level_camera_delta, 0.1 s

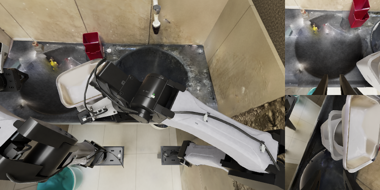R -93 443 167, -46 84 29, -36 -48 80, 39. L -414 436 256, 0 77 63, 100 -1 1, 21. Camera 701, 2 92 40, 100 -2 0

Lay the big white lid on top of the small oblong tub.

R534500501499494499501 L500500500500500500501
